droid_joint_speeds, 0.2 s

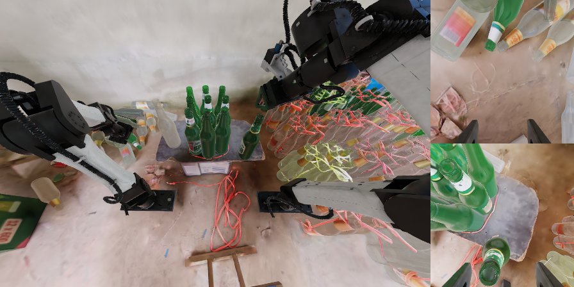R joints 25 71 91 -77 -2 0, 250 -159 534, 48 25 -84, 43 -90 -3, 61. L joints 36 103 55 -17 4 -42, 323 494 241, 38 18 -91, 91 -27 33, 47. Camera -84 4 784, 56 1 -83, 1 -100 0

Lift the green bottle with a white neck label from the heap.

[0.00, 0.00, 0.00, 0.00, 0.00, 0.00, 0.34, -0.04, 0.43, -0.02, 0.55, -0.13, 0.36, 0.50]
